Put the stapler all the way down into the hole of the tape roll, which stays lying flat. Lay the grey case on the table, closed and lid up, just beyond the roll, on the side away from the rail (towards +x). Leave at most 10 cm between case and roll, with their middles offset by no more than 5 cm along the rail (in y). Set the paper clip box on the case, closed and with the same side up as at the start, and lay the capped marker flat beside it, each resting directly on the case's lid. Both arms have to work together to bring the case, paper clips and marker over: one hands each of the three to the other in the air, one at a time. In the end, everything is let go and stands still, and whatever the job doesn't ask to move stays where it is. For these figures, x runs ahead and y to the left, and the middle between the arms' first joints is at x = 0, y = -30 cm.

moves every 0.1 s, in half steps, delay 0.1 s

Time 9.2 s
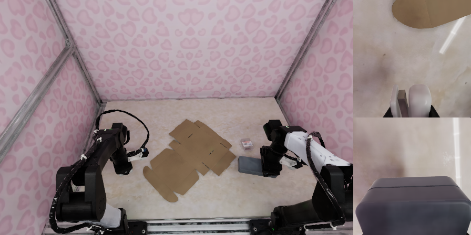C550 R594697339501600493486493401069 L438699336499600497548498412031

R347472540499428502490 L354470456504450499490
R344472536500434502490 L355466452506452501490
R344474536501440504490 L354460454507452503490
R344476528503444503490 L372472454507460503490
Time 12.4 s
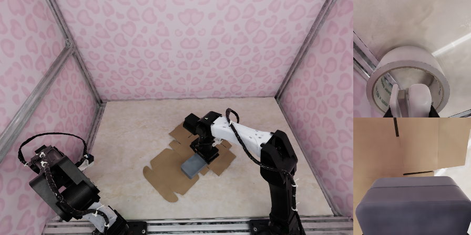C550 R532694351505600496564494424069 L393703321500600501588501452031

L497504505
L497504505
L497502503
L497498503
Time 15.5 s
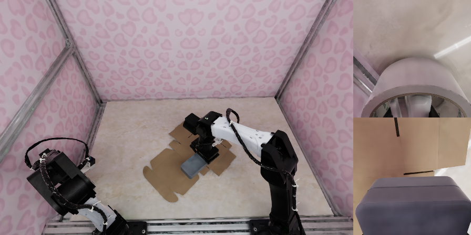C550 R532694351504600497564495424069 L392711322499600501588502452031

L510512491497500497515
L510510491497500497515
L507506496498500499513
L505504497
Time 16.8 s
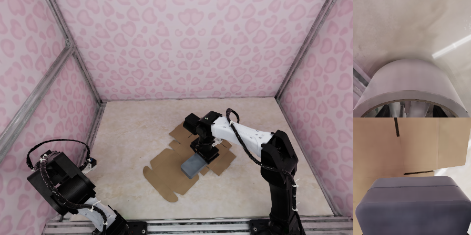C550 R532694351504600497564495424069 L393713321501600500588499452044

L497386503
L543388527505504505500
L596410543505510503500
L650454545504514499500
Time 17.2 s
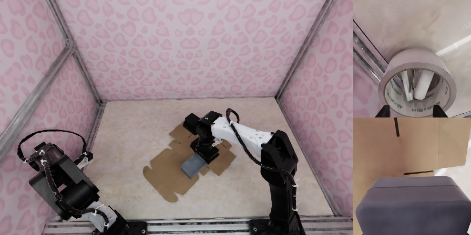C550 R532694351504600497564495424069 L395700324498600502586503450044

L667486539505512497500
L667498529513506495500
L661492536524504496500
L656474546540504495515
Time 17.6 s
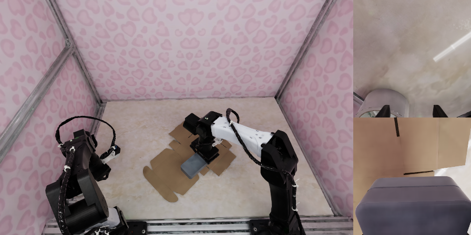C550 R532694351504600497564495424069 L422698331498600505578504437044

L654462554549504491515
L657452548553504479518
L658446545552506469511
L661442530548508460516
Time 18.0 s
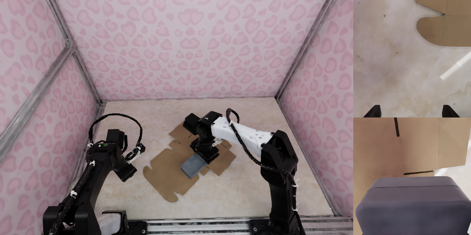C550 R532694351504600497564495424069 L451693335505596527569516429069

L664436523544512453511
L669436510539512446516
L672436505536512442511
L668446498531506439510
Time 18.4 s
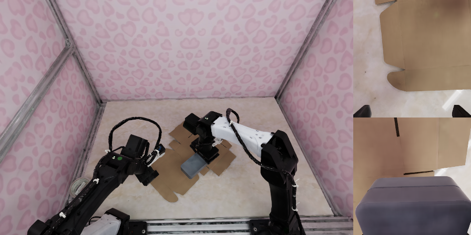C550 R532694351504600497564495424069 L473689334525589539563515424086

L664452499528500436505
L639458505523492441500
L616456514522488444500
L584452524520484452500
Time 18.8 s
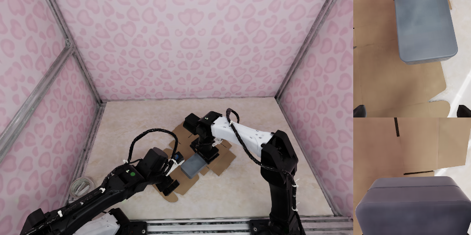C550 R532694351504600497564495424069 L496689327547578540559506419093

L564454526518484461500
L544452529516486470500
L531456528515490476500
L520460526514492482500
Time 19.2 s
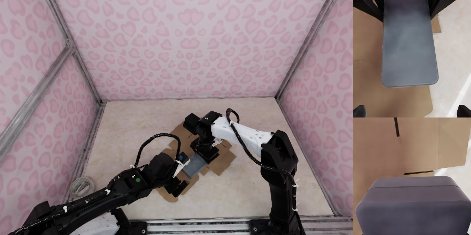C550 R532694351504600497564495424069 L504688328554571545564500423093

L516464523513494485500
L515466519513496487500
L515466519513498487500
L514470515512498489500
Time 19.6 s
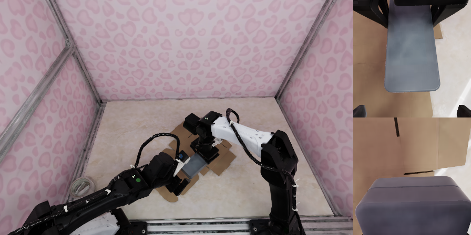C550 R532694351504600497564495424069 L505687329555568547565500424093

L511476512508498492500
L506482507505500495500
L503488503
L502490501
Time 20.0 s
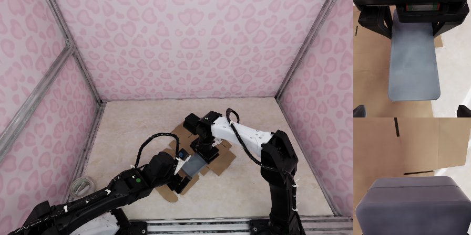C550 R532694351504600497564495424069 L506685330557565550566500424093

L502494501
L502496500
L502496500
L502496500
L502496500
L502496500
L502496500
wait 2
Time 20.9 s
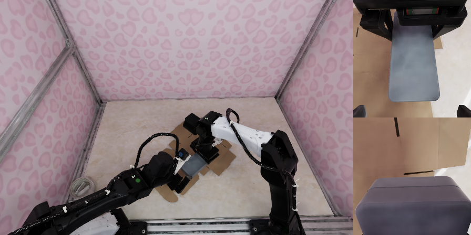C550 R532694351504600497564495424069 L506684330557565550566500425093

hold
hold
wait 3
L515508511503498497500
L530512524507498494500
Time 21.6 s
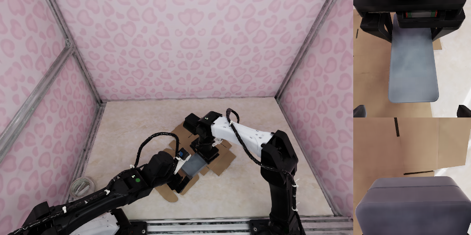C550 R532694351504600497564495424069 L506684330558565550565500424093

L543534535505496497500
L546550539503496497500
L541548536501496498500
L534540531503494497500
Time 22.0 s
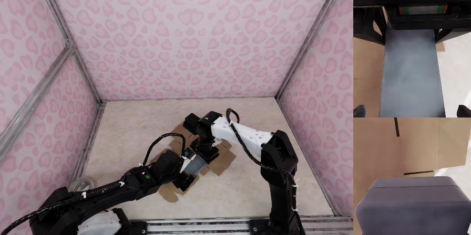C550 R532694351504600497564495424069 L512692335556567548565500424093

L526522525505494495500
L521512522506494492500
L517504519506494492500
L514502515505494495500
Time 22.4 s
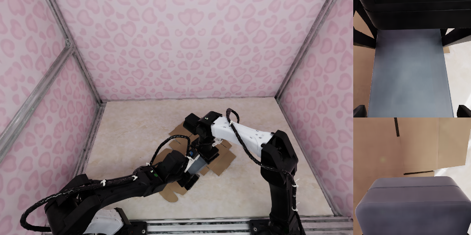C550 R532694351504600497564495424069 L515696337556567549565500424093

L509502510503494495500
L504500507503494495500
L504496507503494495500
L503498505503496497500
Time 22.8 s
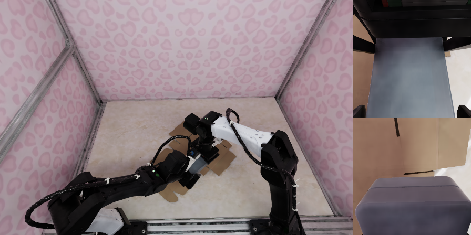C550 R532694351504600497564495424069 L516696338557566549566500424093

L501500506
L501502504
hold
L498504500
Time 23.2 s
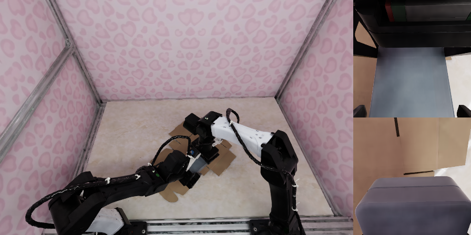C550 R532694351504600497564495424069 L517696339557565551567501425093

L498506499
L497506497
L497508497
L497506497
L497506497
L497506497
L497506497
L497506497
L497504497
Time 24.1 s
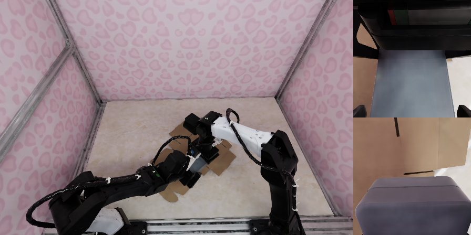C550 R532694351504600497564495424069 L517696339556564552567501426093

L498504499
hold
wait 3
L500500500500500500460
L500500500500500500460
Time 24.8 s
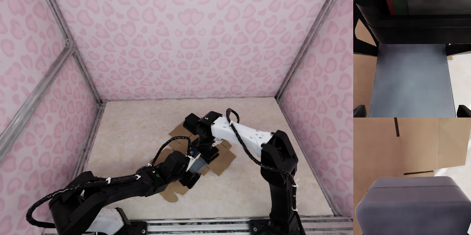C550 R532694351504600497564495424069 L516696339556565551567501426076

L500500500500500500460
L500500500500500500460
L500500500500500500460
L500500500500500500460
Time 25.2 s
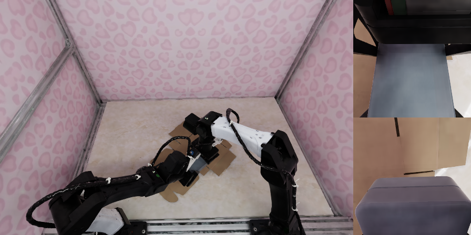C550 R532694351504600497564495423069 L516696339556565551567501426069

hold
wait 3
R500500500500500500525
R500500500500500500525
R500500500500500500522
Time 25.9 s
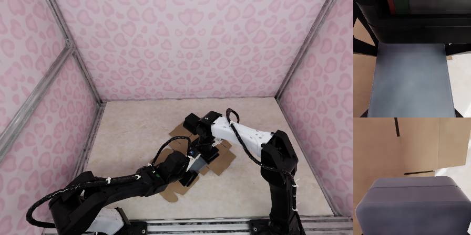C550 R532694351504600497564495423092 L516698338555566550567501426069

L505488505
L511476510506500492490
L511474510506500492490
R499480502 L512476509506500492490
R497462503 L512476509506500492490
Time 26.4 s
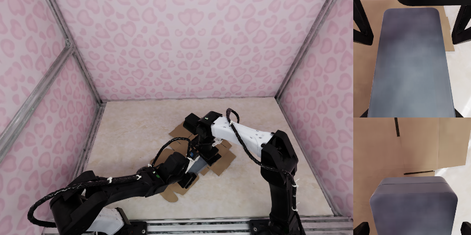C550 R532693351504600497564495423092 L515700337554568549567501426069

R507430511498496499500 L495474495506500492490
R518412516497492495500 L477474479504500493490
R568456535485478487500 L435482478503494495490
R616514555474464477500 L399504480500488500490
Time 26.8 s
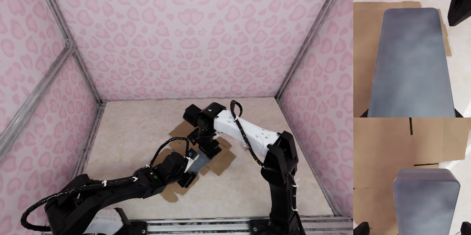C550 R531678356500600502567502426092 L513694336558562553567500426069

R651576565463450474500 L368528514493476506490
R651598567460438477500 L355542548490468511490
R643586567467424491493 L355544565490466511490
R638568571474412504493 L361542563490470509490
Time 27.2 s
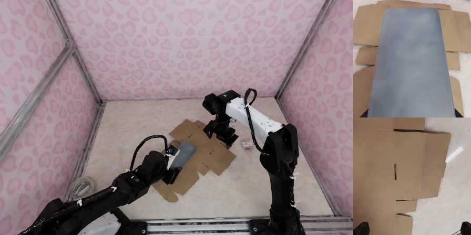C550 R556687369510599487579484441090 L491694346545562565582501442069

R641552576480404513491 L364540552491476506490
R642548582486400518494 L365540546491478504490
R629548570490404517494 L367544535488480503490
R616548555490410517500 L368542531490482500490
